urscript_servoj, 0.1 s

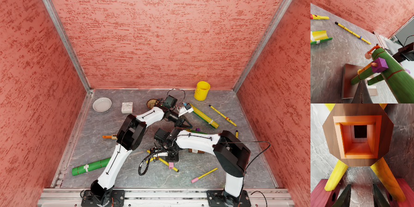R joints 54 109 70 -51 0 -33, 199 -36 17, 1 -1 -100, 100 -4 1, 31. L joints -37 143 114 -25 69 17, 350 -150 104, -39 -87 -30, -82 18 54, 0. Camera -116 61 883, 63 -1 -77, 0 -100 1
servoj([0.9397, 1.9000, 1.2213, -0.8920, 0.0018, -0.5825]) # right
rq_move(172) # right
servoj([-0.6417, 2.4938, 1.9922, -0.4311, 1.2019, 0.2935]) # left
rq_move(255) # left

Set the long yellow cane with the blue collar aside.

servoj([0.9389, 1.8499, 1.3057, -1.0302, 0.0015, -0.5844]) # right
rq_move(175) # right
